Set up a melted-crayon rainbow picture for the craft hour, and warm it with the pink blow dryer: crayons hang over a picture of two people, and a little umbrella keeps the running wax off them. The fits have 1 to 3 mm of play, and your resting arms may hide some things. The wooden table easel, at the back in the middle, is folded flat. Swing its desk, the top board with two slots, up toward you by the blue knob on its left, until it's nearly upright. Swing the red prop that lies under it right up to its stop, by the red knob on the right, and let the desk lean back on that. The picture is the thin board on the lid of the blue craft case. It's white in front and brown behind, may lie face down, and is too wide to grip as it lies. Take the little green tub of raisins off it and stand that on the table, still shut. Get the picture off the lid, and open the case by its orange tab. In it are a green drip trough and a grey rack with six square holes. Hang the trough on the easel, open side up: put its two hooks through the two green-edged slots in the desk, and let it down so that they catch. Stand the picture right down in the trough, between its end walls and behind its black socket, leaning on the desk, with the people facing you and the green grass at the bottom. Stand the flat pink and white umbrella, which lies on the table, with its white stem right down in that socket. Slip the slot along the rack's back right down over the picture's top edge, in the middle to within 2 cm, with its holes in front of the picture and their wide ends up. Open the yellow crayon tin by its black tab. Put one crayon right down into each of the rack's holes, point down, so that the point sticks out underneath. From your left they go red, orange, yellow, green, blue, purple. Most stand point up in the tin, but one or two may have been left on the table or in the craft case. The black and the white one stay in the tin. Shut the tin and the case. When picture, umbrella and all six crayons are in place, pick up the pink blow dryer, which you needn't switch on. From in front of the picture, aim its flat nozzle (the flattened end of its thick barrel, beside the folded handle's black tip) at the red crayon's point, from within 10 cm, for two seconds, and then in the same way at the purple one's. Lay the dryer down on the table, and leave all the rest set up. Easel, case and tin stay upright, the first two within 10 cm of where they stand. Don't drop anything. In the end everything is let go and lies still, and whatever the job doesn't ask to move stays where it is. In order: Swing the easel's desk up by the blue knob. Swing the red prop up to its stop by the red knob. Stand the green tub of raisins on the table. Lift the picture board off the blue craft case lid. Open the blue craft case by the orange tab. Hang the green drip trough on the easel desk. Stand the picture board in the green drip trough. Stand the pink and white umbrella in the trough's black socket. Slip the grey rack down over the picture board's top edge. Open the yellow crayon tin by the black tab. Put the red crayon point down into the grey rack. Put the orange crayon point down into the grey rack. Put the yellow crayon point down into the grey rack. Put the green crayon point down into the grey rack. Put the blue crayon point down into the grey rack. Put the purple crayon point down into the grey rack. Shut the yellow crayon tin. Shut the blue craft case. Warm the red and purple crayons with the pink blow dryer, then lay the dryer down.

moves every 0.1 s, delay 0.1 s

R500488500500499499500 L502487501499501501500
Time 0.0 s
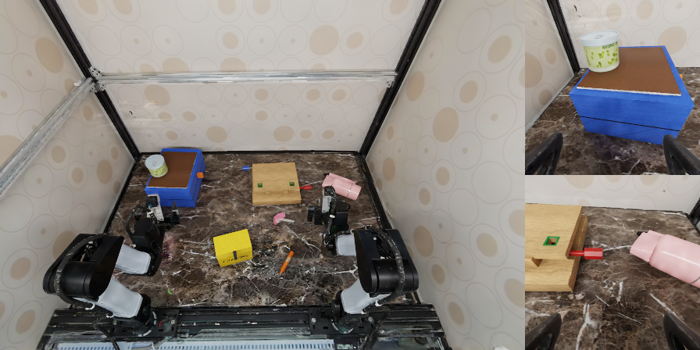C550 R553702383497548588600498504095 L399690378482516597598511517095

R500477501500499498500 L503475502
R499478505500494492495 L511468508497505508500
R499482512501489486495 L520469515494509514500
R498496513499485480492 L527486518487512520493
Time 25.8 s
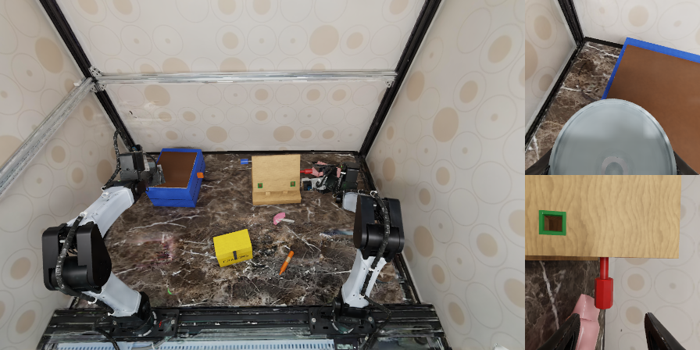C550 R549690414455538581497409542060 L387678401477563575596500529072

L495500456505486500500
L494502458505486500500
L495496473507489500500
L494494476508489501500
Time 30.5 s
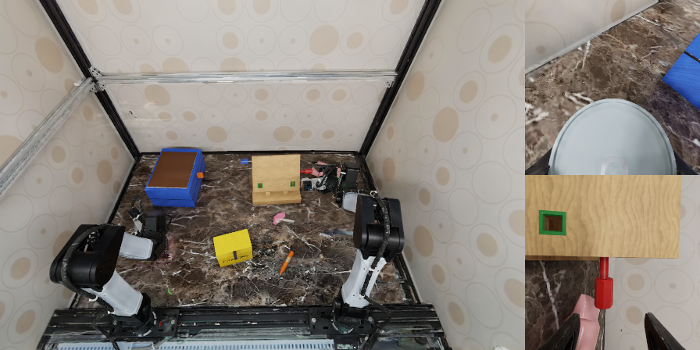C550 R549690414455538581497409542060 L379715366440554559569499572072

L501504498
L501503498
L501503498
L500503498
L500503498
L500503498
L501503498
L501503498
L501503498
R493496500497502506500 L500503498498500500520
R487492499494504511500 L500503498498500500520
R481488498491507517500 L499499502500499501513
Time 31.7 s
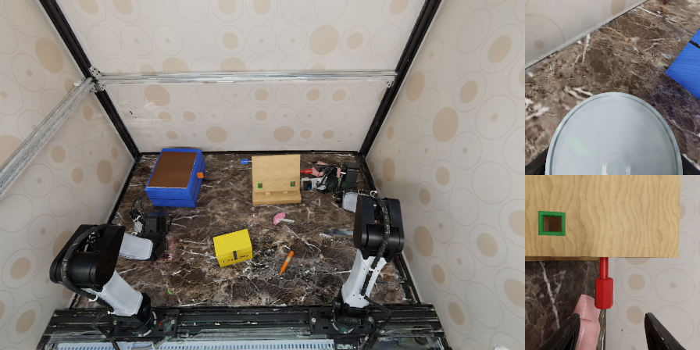C550 R549690414455539581500410543060 L379719363441559556570502571084

R477484497489508520500 L498484516509499502500
R475480496488509523500 L498484516508500502500
R477479496487510524500 L498484516508499502500
R477481496486511524505 L503474511508499502500
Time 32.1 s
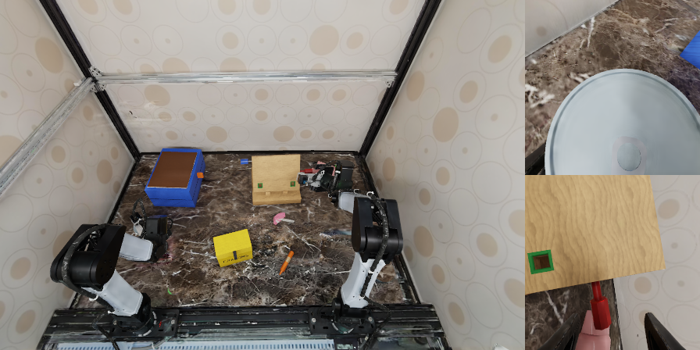C550 R542687414454538580519416551060 L379721361442561553570504572090

R475483495486510524505 L509465503507499502500
R471483495486510525500 L513459493506499501500
R469483495486509525500 L514457486504498501500
R466484495486509525500 L511459487499498500500
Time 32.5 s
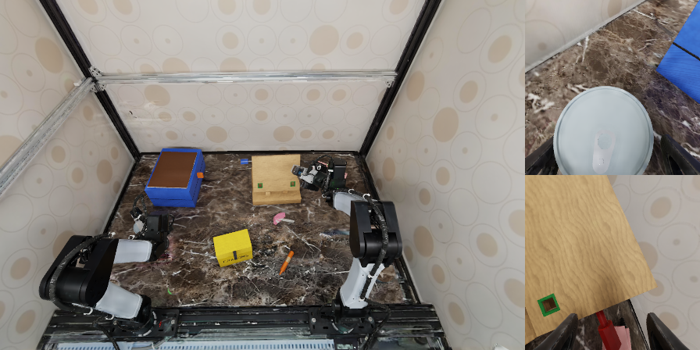C550 R534683412452538579541430559064 L383711363442557559571500570090

R464484495485508525500 L509462489495499500500
R465485496487507522506 L502465502491501499495
R468485497489506520506 L498470511488504499495
R471482499491506518500 L496474519486507498495
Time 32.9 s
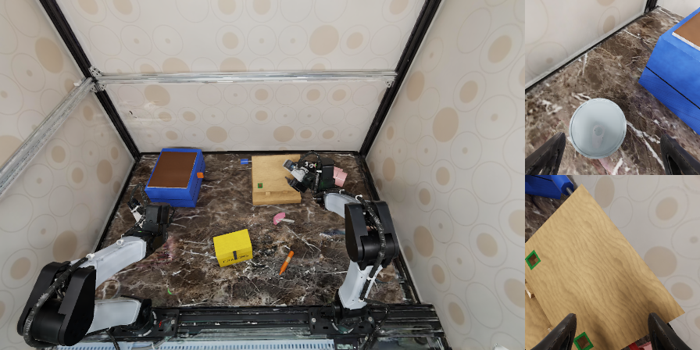C550 R521683409447540575559453566070 L387695365444558559572499569087

R480482501494505514500 L498486513487507498500
R479481502495504513500 L501488515487510497495
R476481502495504513500 L502486518486512496495
R469482501494503515500 L501477527488513495495
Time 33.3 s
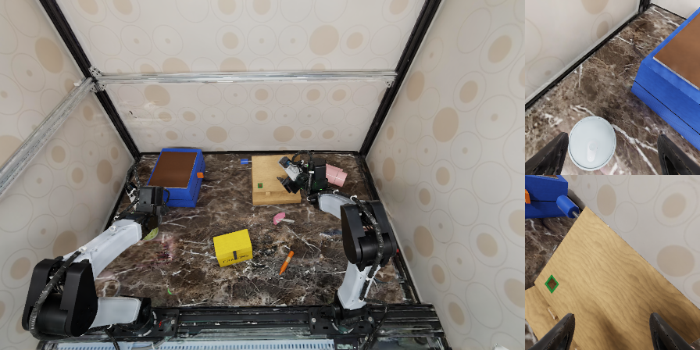C550 R515682408445540574566466567070 L385690371448564556575504566083

R474484501495502512500 L502481522491512496500
R473486501494503513505 L504486522491514495492
R471487502493504514505 L504490524489516495493
R467489501492503514500 L503486531490517494500
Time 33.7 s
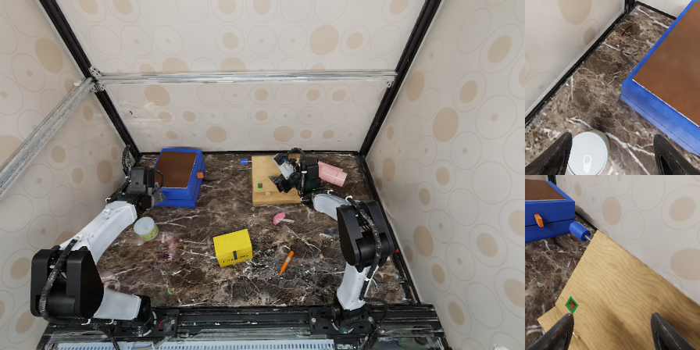C550 R507679407442538572570479568073 L385682380456571555582506557075

R461490500490503516500 L504487537492520494493
R460494501488503517500 L505492538492522493495
R466497502489504515500 L506498532493521494500
R465498501488504515506 L507505533494522494492
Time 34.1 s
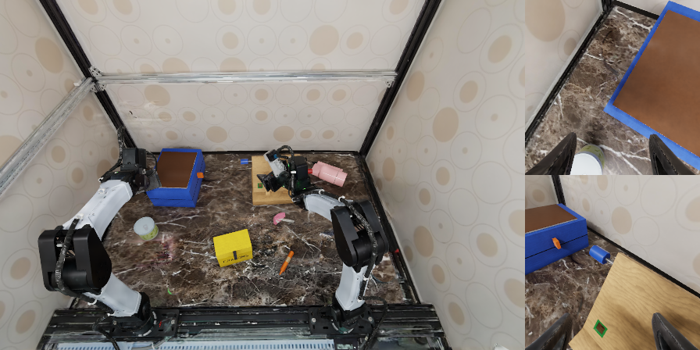C550 R495677405437536569573496569074 L384678393468577556590506544068

R464496501488505516506 L507508535495523494495
R467494503490504515500 L506507534497521494495
R465494502489504515500 L505509536499521494492
R464494502488505516500 L507510536500523493495
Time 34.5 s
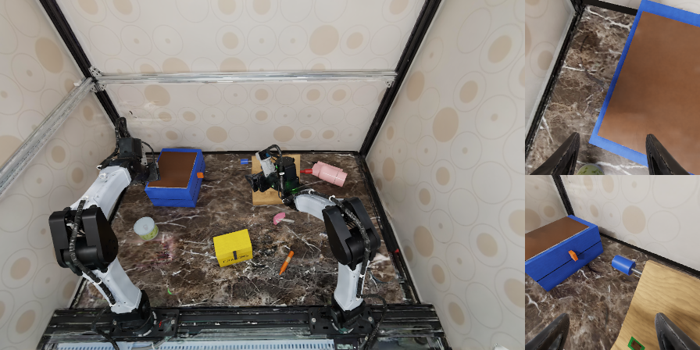C550 R485677404434536565574515566080 L384682403482581555596503527060

R467493503489504514500 L507507534501521494500
R462494501487504516505 L506509537502522494494
R459496500485505517505 L507510538503523493495
R469498501488505513500 L507505529504519494500
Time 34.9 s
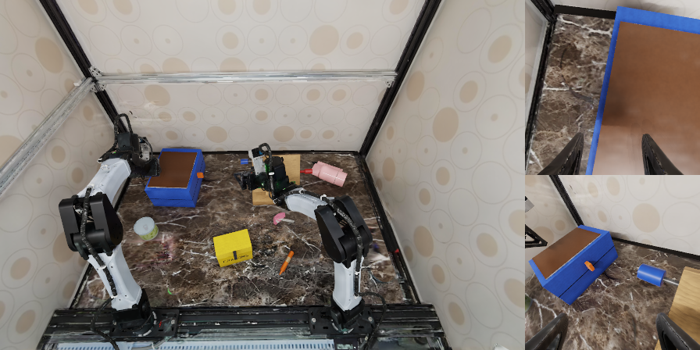C550 R474675403430534563572533561083 L384686415496583556600499509053

R468500500487505514500 L506502515503513496500
R468500501485506515500 L508497503502508497500
R463500502483507518500 L507492503503505498500
R460502500482507519500 L505492503503504498500
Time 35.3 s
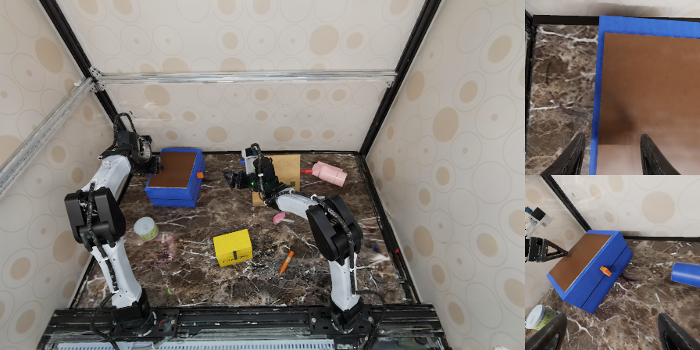C550 R464675402428533561568551552084 L384689419504582556600496498052

R462504498481508519506 L505492504503503498500
R466504500481509519506 L504492503503502498500
R470503503481510520500 L502493503
R473502504482510520500 L501495502
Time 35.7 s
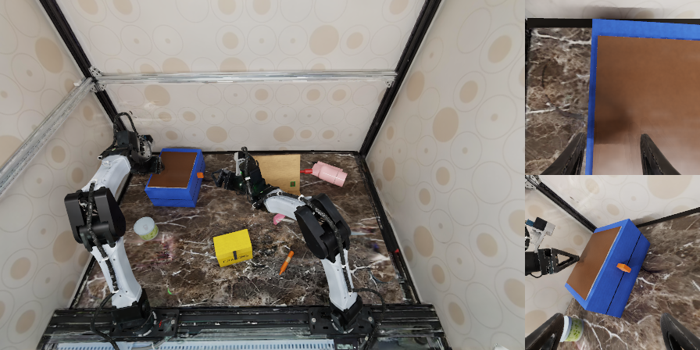C550 R453677399426533558560571536090 L386688419507582557600494496052

R475504504482510521500 L499495502
R476503504483510521500 L498496502
R481500504489508516500 L498495502
R482498504491508515500 L498496501
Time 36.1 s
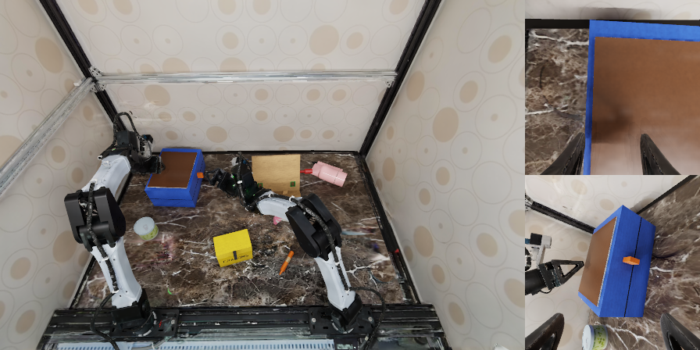C550 R447681399426533558549586514090 L386688420508582557600493495052

R483496504492507514500 L498497501
R483495505493507514500 L499497501
R485496504495505511500 L499497501
R487497504496505510500 L499498500
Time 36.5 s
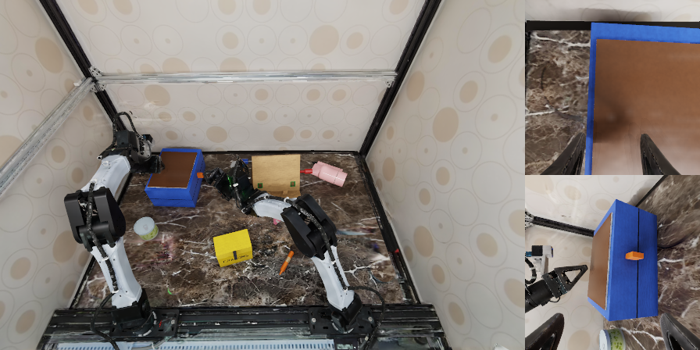C550 R444682399426531559540592502090 L386688420508581558600494495052

R487497504496505509500 L500498499
R486498504496505510500 L500498499
R484498503495505510500
R487498503497503508500
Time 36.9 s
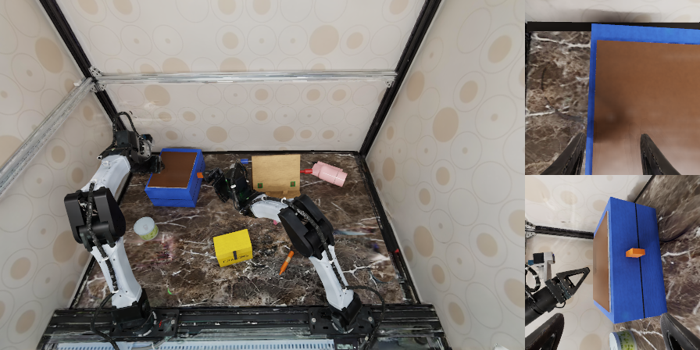C550 R442683399426530560533594493090 L386688420508581558600494495052

R490497503500502505500
R493495504502502504500
R493494504503502503500
R493495504503501502500
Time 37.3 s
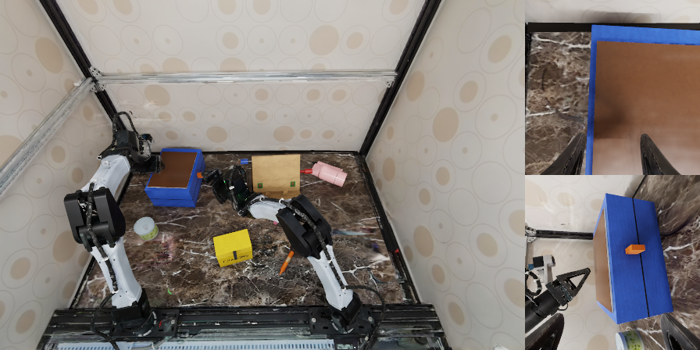C550 R441683399426530560529595489090 L386687420508581559600494495052

R493496504503501502500
R494497503503501501500 L500503499
R496498501 L500503499
R498498500 L500503499
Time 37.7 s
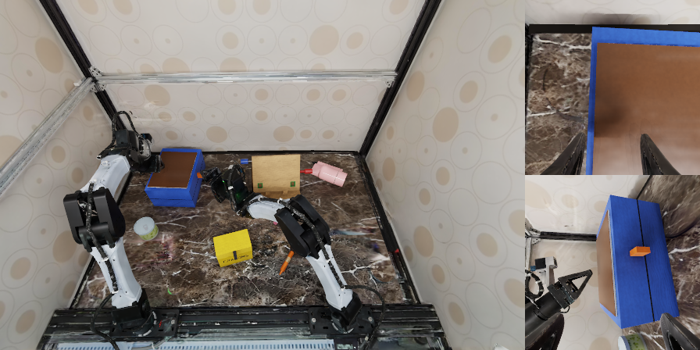C550 R439683400426528561528596490090 L386687420508580559600494495052

R500498500 L500503499
L500503499
L500503500
L500502500
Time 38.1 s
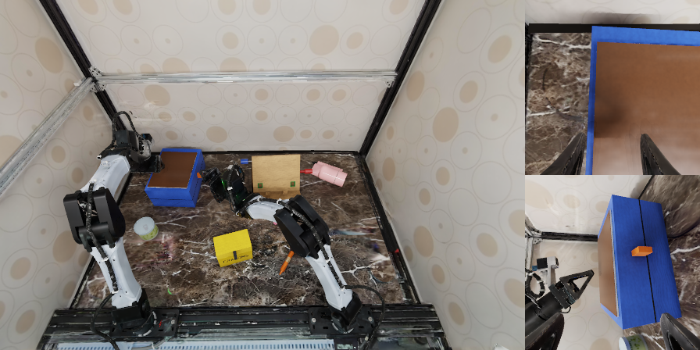C550 R439682400426527562527596491090 L386687420508581559600494495052

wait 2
L500506500
L499512500
L499515500
L499515501
L499514503
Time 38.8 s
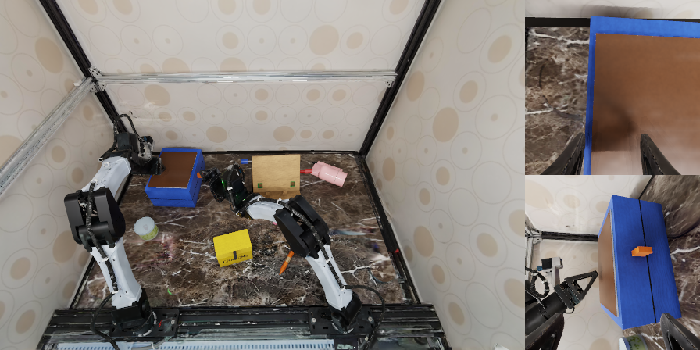C550 R439682400426527562527596491090 L386690419508581558600494495052

L499514503
L499511503
L499507503
L506507502
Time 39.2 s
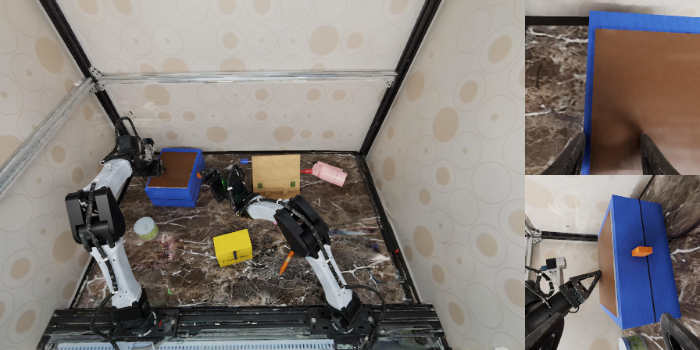C550 R439682400426527562527596491090 L386692420508581559600494495052

L512507501
L517507500
L520507499
L523507498
